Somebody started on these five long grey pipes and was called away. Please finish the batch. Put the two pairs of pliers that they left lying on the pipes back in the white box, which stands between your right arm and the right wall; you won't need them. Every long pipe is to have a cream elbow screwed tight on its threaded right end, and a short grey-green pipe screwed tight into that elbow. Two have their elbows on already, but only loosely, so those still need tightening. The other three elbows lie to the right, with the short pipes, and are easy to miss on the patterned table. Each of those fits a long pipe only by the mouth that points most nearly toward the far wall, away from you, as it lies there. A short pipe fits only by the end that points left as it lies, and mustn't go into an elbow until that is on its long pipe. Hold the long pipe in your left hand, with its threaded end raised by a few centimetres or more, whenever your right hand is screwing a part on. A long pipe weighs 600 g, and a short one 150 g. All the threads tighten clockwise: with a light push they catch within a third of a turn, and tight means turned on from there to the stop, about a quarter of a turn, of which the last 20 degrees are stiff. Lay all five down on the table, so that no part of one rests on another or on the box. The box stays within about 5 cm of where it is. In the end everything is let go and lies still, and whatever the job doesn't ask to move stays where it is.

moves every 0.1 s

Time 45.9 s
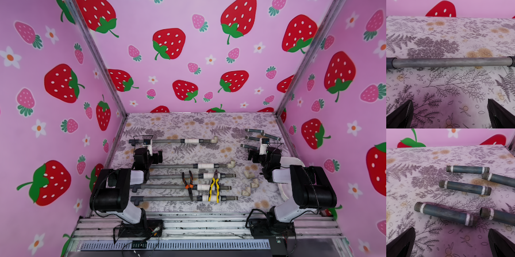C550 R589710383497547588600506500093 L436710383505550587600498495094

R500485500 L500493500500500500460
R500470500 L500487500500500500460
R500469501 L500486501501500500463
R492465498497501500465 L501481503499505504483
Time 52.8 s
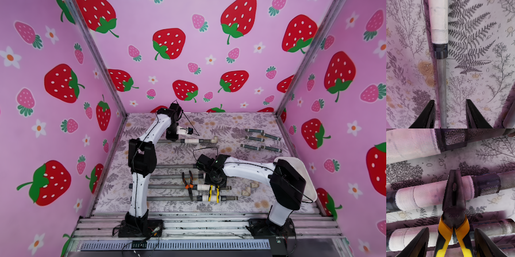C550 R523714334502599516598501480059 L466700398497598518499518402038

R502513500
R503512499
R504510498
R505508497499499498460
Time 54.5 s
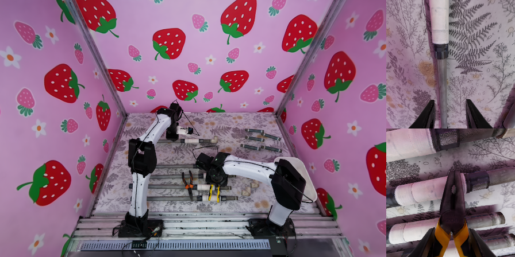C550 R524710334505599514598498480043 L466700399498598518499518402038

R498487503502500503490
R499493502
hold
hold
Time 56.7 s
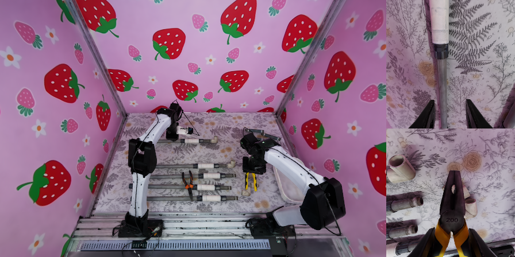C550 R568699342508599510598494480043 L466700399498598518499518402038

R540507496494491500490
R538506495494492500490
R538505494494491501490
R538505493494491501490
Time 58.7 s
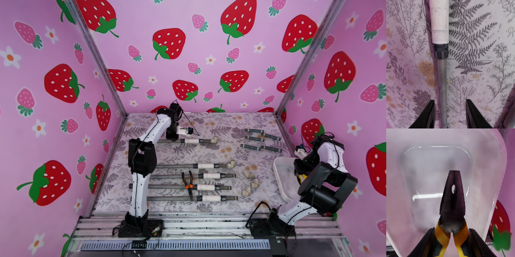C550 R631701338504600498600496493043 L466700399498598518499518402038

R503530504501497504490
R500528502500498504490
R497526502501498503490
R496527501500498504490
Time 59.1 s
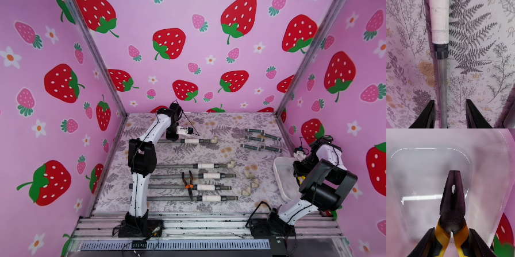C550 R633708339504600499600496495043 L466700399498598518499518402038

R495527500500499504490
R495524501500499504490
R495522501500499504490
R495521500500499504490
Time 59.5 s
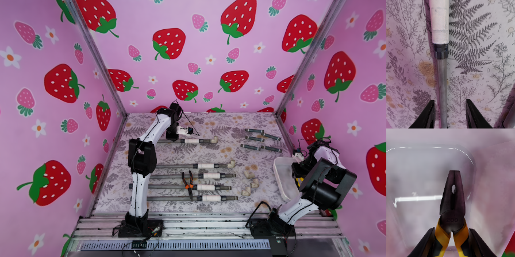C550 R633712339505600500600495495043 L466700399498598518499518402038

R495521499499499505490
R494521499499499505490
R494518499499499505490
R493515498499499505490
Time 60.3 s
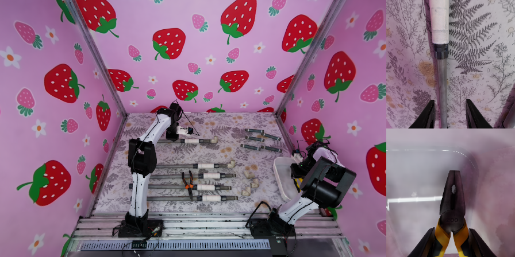C550 R633716340504600500600496496043 L466700399498598518499518402038

R493511496499500504490
R496506498
R499502501
hold
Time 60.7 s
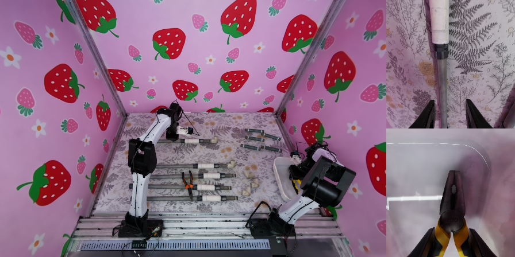C550 R632718339501600499600499496043 L466700399498598518499518402038

hold
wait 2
R500505499
R500511499
R500511499
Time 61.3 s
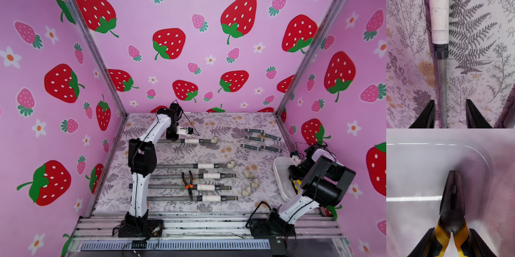C550 R632720339501600499600499496043 L466700399498598518499518402038

R500507499
R501502501500500500514
R501502500499500500512
R500502500499500500511
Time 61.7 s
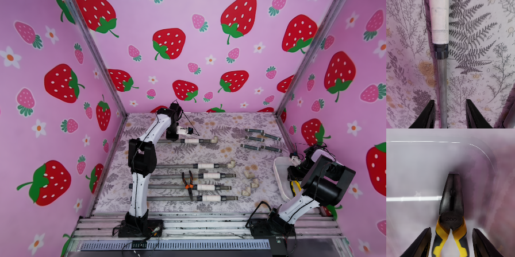C550 R632720339501600499600499496053 L466700399498598518499518402038

hold
hold
hold
R500485500
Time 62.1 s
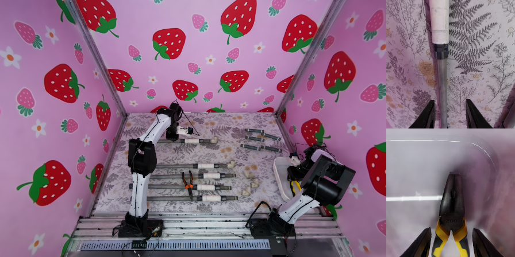C550 R632721339500600499600500496053 L466700399498598518499518402038

R500470500
R500456500
R499447498
R483445494500499500516
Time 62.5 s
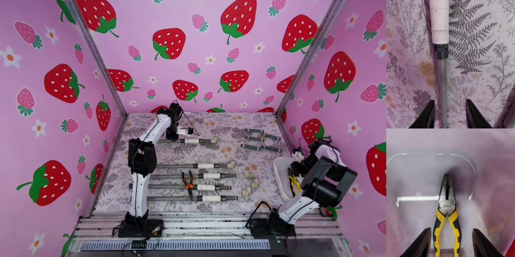C550 R633710341501600500600499496057 L466700399498598518499518402038

R468447491500498501516
R454463489499498502509
R449476489499499502500
R448487490500501502500
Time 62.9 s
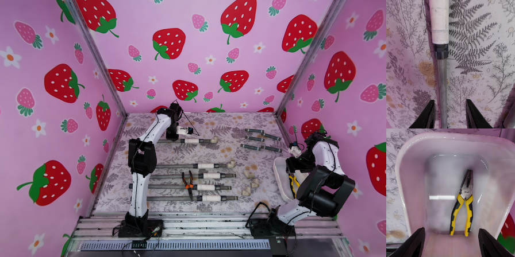C550 R622699341502600502600498502069 L466700399498598518499518402038

R462495489499502502500
R463497490499503502500
R462497493500503502500
R454498493501502501500
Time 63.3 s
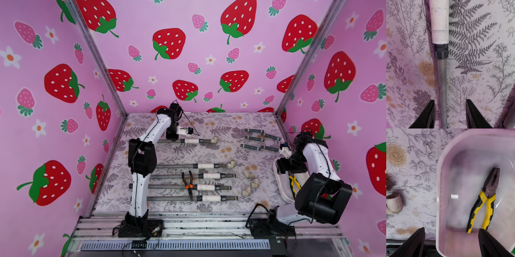C550 R612698340501600502600499503069 L466700399498598518499518402038

R464497493501503501500
R466497493501504501500
R464498493501505501500
R456498493501503501500
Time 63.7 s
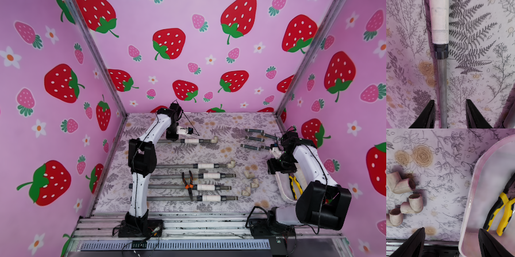C550 R600698340501600503600499505069 L466700399498598518499518402038

R467498493501503501500
R470497493501505501500
R467498492501505501500
R457499492501503501500
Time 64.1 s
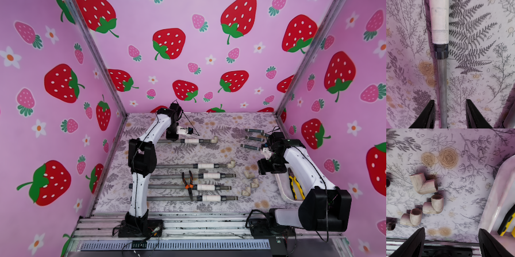C550 R586698339500600504600500508069 L466700399498598518499518402038

R469498493501504500500
R472498494501506500500
R470498495502506500500
R460498495502504500500
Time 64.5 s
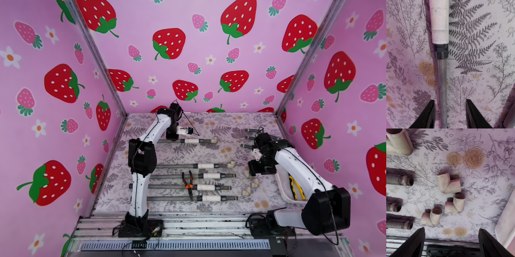C550 R574697338498600504599501510069 L466700399498598518499518402038

R471498497502504500500
R473499500503505500500
R470498503503506500500
R459498503504503500500
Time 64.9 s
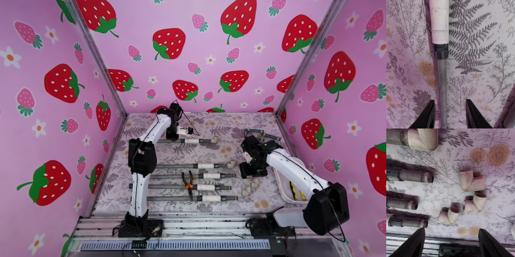C550 R563698335498600503599501511069 L466700399498598518499518402038

R470496505504504500500
R471496507505505500500
R469495507505505500500
R460496506505503500500
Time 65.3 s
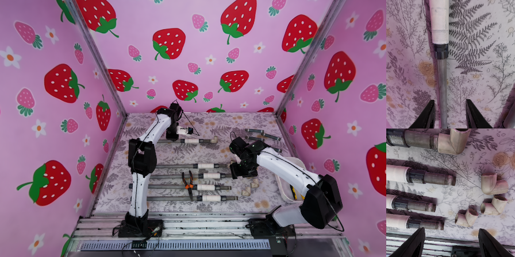C550 R552699335498600504599501512069 L466700399498598518499518402038

R455497505505503500500
R456497507506504500500
R457497507506504500500
R457497507506504500500
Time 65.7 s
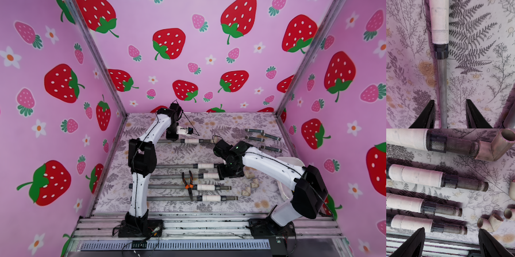C550 R537699335498600506599501515069 L466700399498598518499518402038

R457497507506503500500
R457498507506503501500
R457498507506503501500
R457498507505503501500
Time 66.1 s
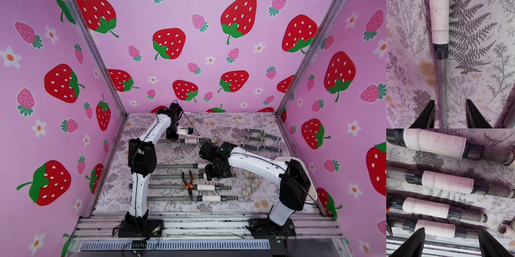C550 R522700336497600508599501516069 L466700399498598518499518402038

R457497507505503500500
R457497506505502500500
R458498504505502500500
R461499503505502499500
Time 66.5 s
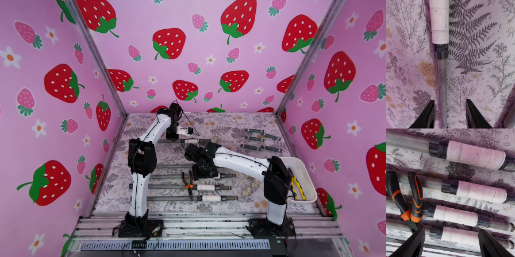C550 R508700337495599510598503517069 L466700399498598518499518402038

R461501502505502499500
R463502503504501498500
R467503503504501498500
R478502503504502498500
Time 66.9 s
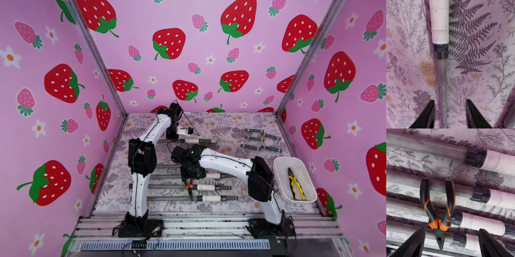C550 R493702337494599512598503519069 L466700399498598518499518402038

R488507502504502498500
R494510502503502498500
R494512503504501498500
R494513504504501499500
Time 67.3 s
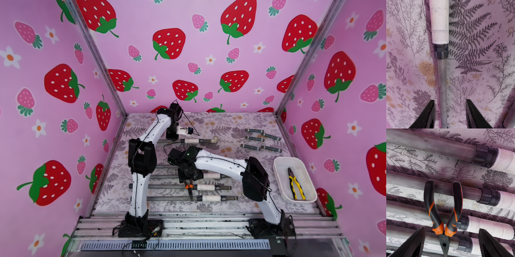C550 R491706337496599512598501519069 L466700399498598518499518402038

R494511504504501499500
R494510503504501500500
R496511503504501499500
R497512502503501499500
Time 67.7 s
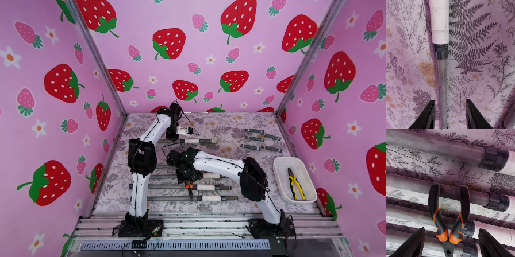C550 R489707337495599513598502520069 L466700399498598518499518402038

R497512502503501498500
R499510502503501498500
R500508502503501498500
R500504502503501499500
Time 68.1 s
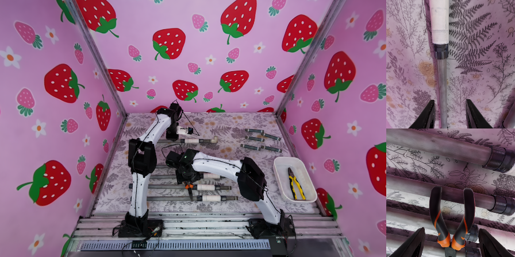C550 R488710337495599513598502520069 L466700399498598518499518402038

R501504502503501498500
R502504501503501498500
R502504501503501498500
R502504501502501498500
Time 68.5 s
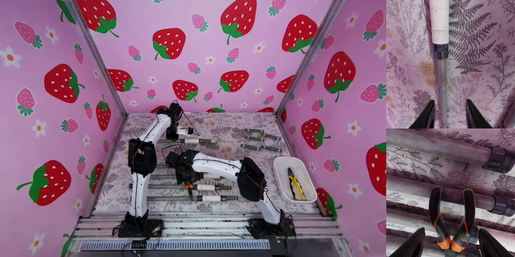C550 R488710337496599515598501520069 L466700399498598518499518402038

R501502501
hold
hold
hold
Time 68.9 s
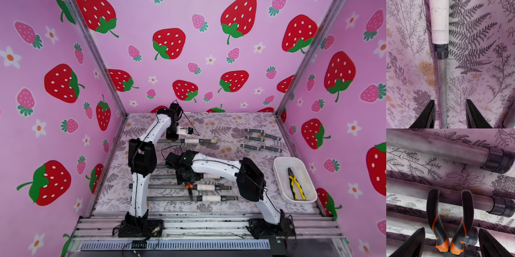C550 R488711338497599516598500519069 L466700399498598518499518402038

hold
hold
R499501497505502501500
R499504494510503502500
R500505492514504503500
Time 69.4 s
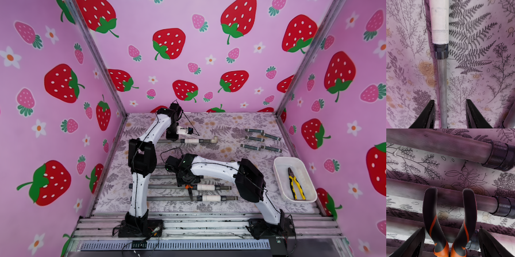C550 R489715336500598520598497518069 L466700399498598518499518402038

R498498493517505506500
R500500500500500500500
R500500500500500500500
R499499500496499499500
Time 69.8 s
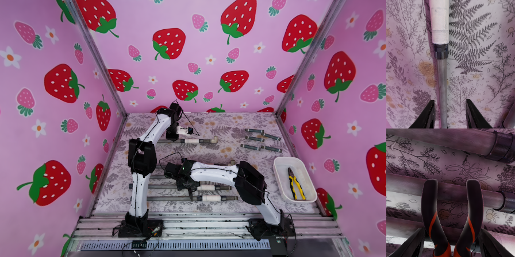C550 R488716334499597525598496517069 L466700399498598518499518402038

hold
R501499499
R501499499
R502499499
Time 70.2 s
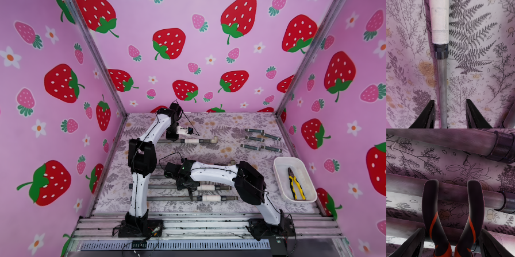C550 R488716334500597524598496517069 L466700399498598518499518402038

R501499499
hold
hold
hold
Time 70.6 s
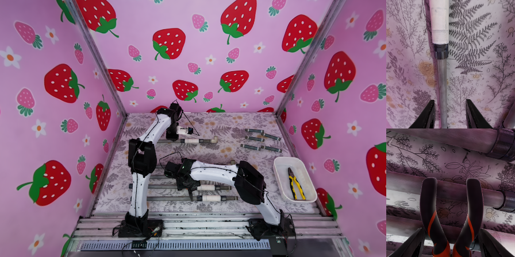C550 R489716334500598522598496518069 L466700399498598518499518402038

hold
hold
hold
R498500506
R497500512
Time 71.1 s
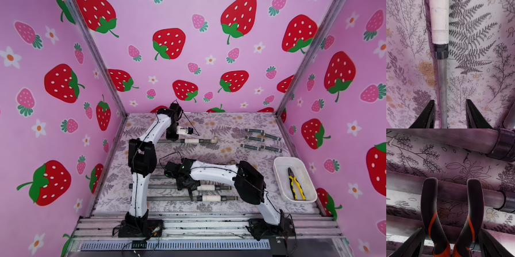C550 R488716334500598522598496518069 L466700399498598518499518402038

R498503512
R499507508
R499509503
R498511501
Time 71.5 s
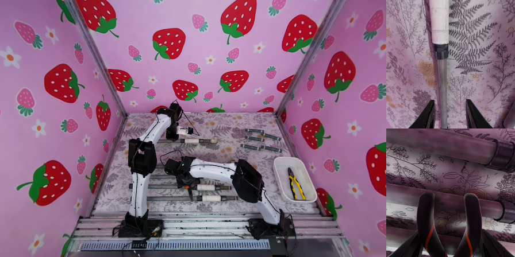C550 R488718337501598522598495518069 L466700399498598518499518402038

R498509500
R499507500
R501506499501499500460
R502505499501500500460
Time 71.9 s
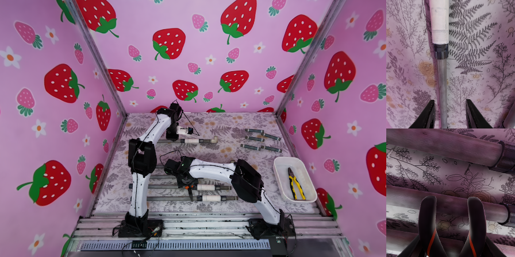C550 R487718338500597522598496518057 L466700399498598518499518402038

R502505498500500499460
R502505498500500499460
R502505499500500499460
R502485499
R503465499
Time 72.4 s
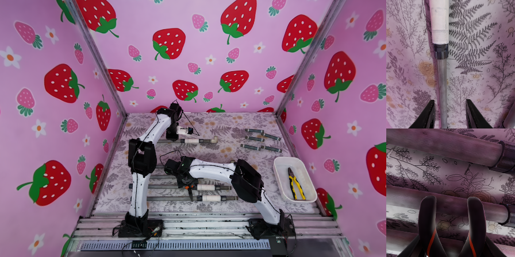C550 R488718337500598522598496518057 L466700399498598518499518402038

R502466499
R500469500
R501479500
R501482500
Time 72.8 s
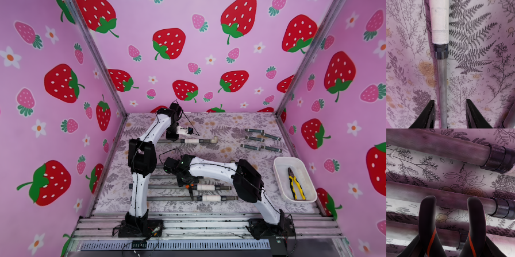C550 R489714337502598521598494518057 L466700399498598518499518402038

R498482501502500503490
R497481501502500503490
R496482502502500503490
R497483503502500503490
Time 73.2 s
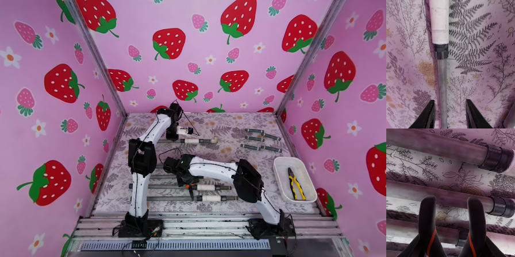C550 R488713337502598521598494518057 L466700399498598518499518402038

R498487502502500503490
R500492501
R500497501
R501502501
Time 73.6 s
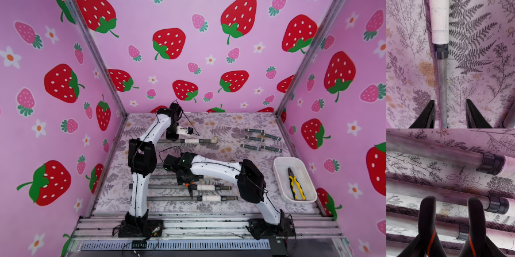C550 R488709337499597523598497518057 L466700399498598518499518402038

R501504500
R501504500
R501504500
R501504501
R501504500
R501504500
R500504500
R501504500
R511486501499501499490
R522468501499502499490
R534467501499503500490
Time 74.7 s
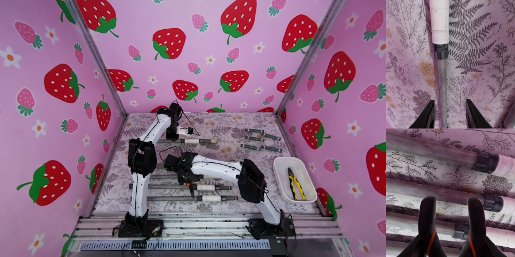C550 R489708337501597522598495518057 L466700399498598518499518402038

R544468503500503501490
R549477503
R535487502
R531494503499500501490
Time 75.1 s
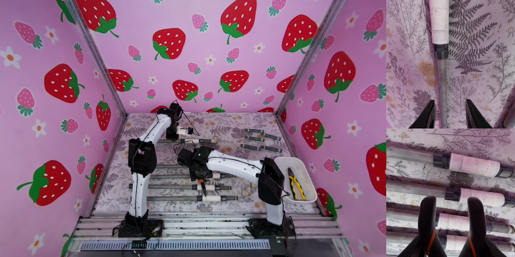C550 R505700338503597522599494514057 L466700399498598518499518402038

R531496504499500502490
R539496503499501502490
R529492504500501503490
R526491503500500504490
